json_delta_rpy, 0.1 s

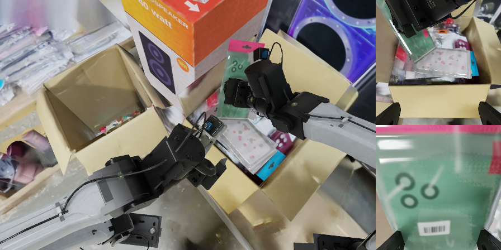R 391 22 563, 66 35 -67, 18 -93 -31, 82. L 188 95 619, 58 -49 -65, -65 -76 0, 92. Camera -3 101 1200, 39 7 -92, 11 -99 -3

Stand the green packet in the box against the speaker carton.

{"right": {"position": {"x": 5.4, "y": 0.0, "z": 1.0}, "rotation": {"roll": 0.2, "pitch": -3.1, "yaw": 2.7}, "grip": 0.74}}
